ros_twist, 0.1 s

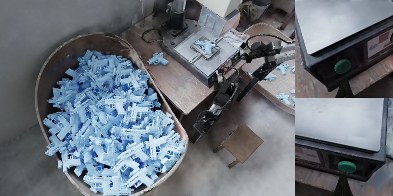R 184 -221 68, 63 17 -76, 27 -96 0, 0. L 166 77 54, 70 -31 -65, -43 -90 -3, 0. Camera -111 961 1319, 35 -30 -89, -65 -76 0

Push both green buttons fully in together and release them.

right_twist: {linear: {x: 0.000, y: 0.000, z: 0.000}, angular: {x: 0.00, y: 0.00, z: 0.00}}
right_gripper: {position: 0.000}
left_twist: {linear: {x: 0.000, y: -0.004, z: 0.003}, angular: {x: 0.00, y: 0.00, z: 0.00}}
left_gripper: {position: 0.000}
